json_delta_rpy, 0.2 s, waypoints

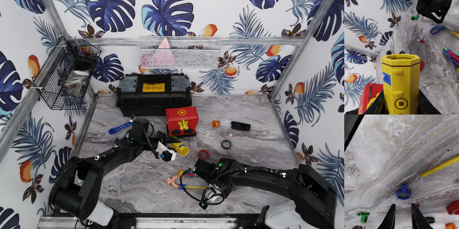R 156 -145 58, 19 -19 -96, 69 73 0, 24. L 290 42 169, 13 -92 -37, -59 23 -77, 41. Camera -122 54 900, 63 1 -78, 1 -100 0

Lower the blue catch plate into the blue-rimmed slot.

{"right": {"position": {"x": 3.0, "y": -1.2, "z": -11.8}, "rotation": {"roll": 0.4, "pitch": 0.1, "yaw": -0.1}, "grip": 0.25}, "left": {"grip": 0.00}}
